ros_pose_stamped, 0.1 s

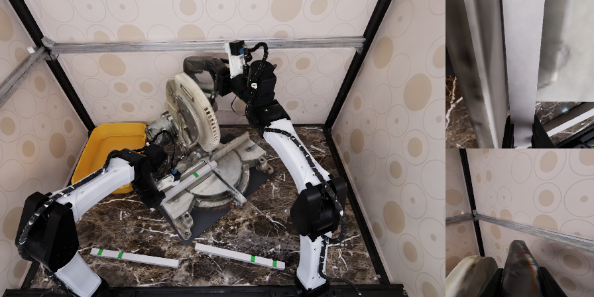R 533 -51 474, 77 62 11, 63 -78 -3, 37. L 280 169 110, 2 -2 -100, -76 -65 0, 20. Camera -129 -65 882, 64 0 -77, -1 -100 -1
right_pose: {position: {x: 0.5325, y: -0.0513, z: 0.4741}, orientation: {x: -0.632, y: -0.212, z: -0.699, w: 0.259}}
right_gripper: {position: 0.0370}
left_pose: {position: {x: 0.2795, y: 0.1690, z: 0.1097}, orientation: {x: 0.908, y: -0.419, z: 0.011, w: 0.004}}
left_gripper: {position: 0.0198}

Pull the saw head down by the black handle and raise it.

right_pose: {position: {x: 0.5369, y: -0.0474, z: 0.4819}, orientation: {x: -0.617, y: -0.223, z: -0.708, w: 0.261}}
right_gripper: {position: 0.0304}
left_pose: {position: {x: 0.2776, y: 0.1718, z: 0.1097}, orientation: {x: 0.910, y: -0.415, z: 0.001, w: -0.002}}
left_gripper: {position: 0.0000}
